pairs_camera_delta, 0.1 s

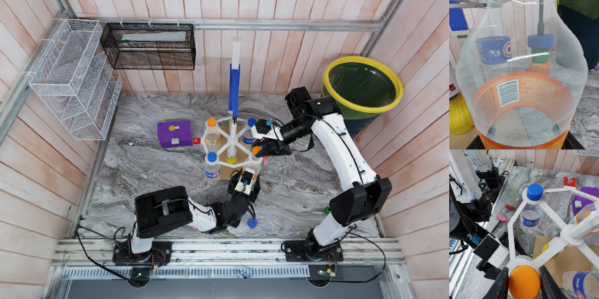R 103 1 766, -78 45 44, -20 -84 50, 29. L 91 90 898, 37 -75 55, 92 35 -16, 56. Camera 947, 1 -50 -86

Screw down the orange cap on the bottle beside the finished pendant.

R: position x=+0 y=+2 z=+0 rotation rx=-0.4 ry=+0.1 rz=-0.1 grip=-6 | L: position x=+2 y=-7 z=-10 rotation rx=+0.0 ry=+0.3 rz=-0.7 grip=-40
